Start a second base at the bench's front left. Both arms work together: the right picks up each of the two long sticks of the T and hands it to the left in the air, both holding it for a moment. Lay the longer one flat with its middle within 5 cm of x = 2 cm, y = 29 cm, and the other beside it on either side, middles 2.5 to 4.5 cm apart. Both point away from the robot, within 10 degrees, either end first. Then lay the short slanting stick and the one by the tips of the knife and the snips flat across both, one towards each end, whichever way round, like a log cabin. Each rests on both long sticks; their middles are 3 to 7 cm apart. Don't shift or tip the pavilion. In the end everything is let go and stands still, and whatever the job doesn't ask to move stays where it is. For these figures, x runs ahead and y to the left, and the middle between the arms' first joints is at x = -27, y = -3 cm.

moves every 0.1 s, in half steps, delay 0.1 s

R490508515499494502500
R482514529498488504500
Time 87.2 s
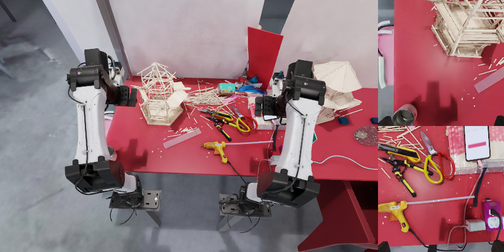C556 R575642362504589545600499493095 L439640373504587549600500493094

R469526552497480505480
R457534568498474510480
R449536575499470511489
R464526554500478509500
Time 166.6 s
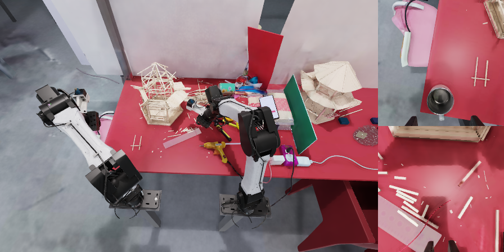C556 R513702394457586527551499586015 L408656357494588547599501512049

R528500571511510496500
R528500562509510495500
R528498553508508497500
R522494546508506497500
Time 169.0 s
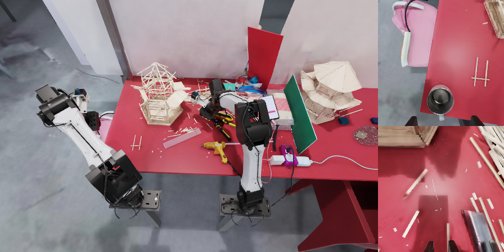C556 R517705409460586532556495583015 L408656357494588547599501512049

R511494510
R509494509
R510496507
R511498505
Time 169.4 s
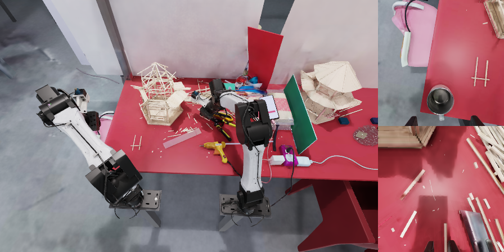C556 R518705410461586533557495582015 L408656357494588547599501512049

R511498505
R511498505
R511498505
R509498504
R509498504
R509498504
R507498503
R507498503
R507498503
R505498503
R505498503
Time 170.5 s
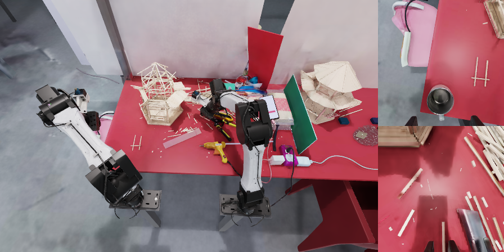C556 R518705410461586533557494582015 L408656357494588547599501512049

R503496504
R501496503
R501496503
hold
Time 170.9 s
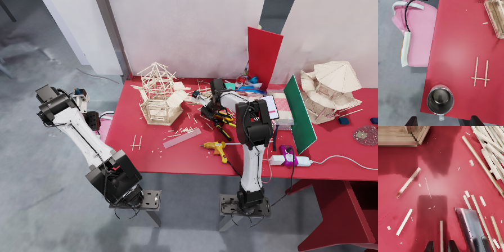C556 R519705411462586533557494582015 L408656357494588547599501512049

hold
R499502502
R499506502
R498512504502500501505
R498516504502500501505
R497520505
R497524505
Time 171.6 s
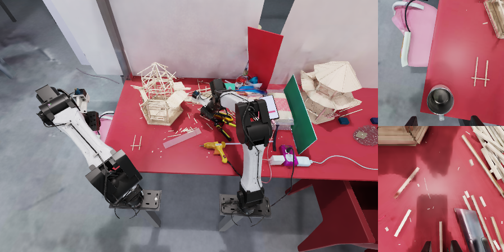C556 R519706411462586533557494582020 L408656357494588547599501512049

R497530501
R498534499
R498536495
R498534495
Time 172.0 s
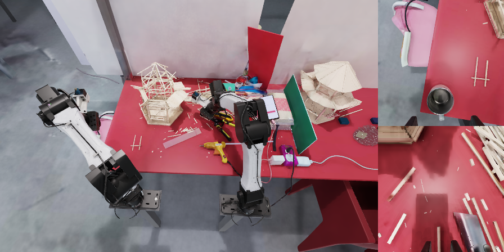C556 R519709412462586534557493582020 L408656357494588547599501512049

R498532495
R497528496
R497528496
R498530495
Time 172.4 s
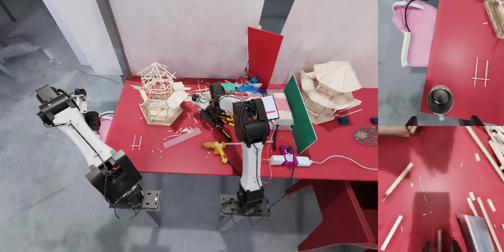C556 R519712412462586534557493582020 L408656357494588547599501512049

R498528495
R499524493
R499524488
R500526487
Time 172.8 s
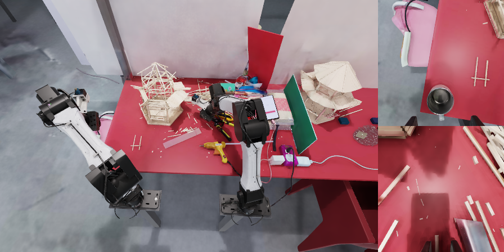C556 R518712413461585536557492582020 L408656357494588547599501512049

R501526485
R501526485
R501526485494500499500
R501526483494500499500
